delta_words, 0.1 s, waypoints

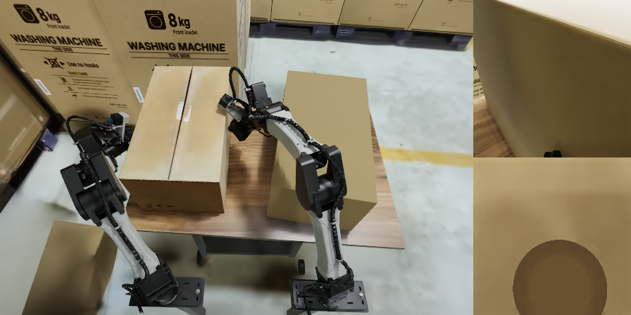R -38 746 616, -60 72 35, 53 3 85, 0. L -345 747 620, 64 12 76, 77 -4 -64, 0. Camera 891, -2 83 55, 100 2 0

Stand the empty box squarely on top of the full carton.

R left 5 up 30 near 4 tipaway 3 ccw 1 tipleft 3 L right 4 up 30 near 2 tipaway 1
